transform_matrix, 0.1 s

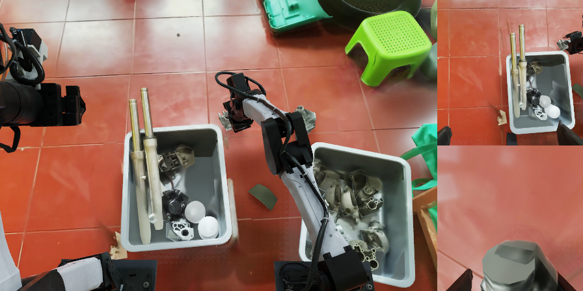R 562 -52 40, 30 14 -94, -86 -38 -33, 65. L 278 296 561, 49 -1 -87, 2 -100 2, 92. Camera -26 4 1056, 43 0 -90, 1 -100 1
right matrix: 0.407 -0.861 0.304 0.562 -0.913 -0.383 0.137 -0.052 -0.001 -0.333 -0.943 0.040; gripper: 0.065
left matrix: 0.871 0.022 0.491 0.278 0.030 -1.000 -0.008 0.296 0.491 0.021 -0.871 0.561; gripper: 0.092

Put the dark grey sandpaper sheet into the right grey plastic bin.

right matrix: 0.408 -0.867 0.286 0.559 -0.913 -0.386 0.131 -0.054 -0.003 -0.314 -0.949 0.052; gripper: 0.066
left matrix: 0.870 0.022 0.493 0.278 0.030 -1.000 -0.008 0.296 0.492 0.022 -0.870 0.562
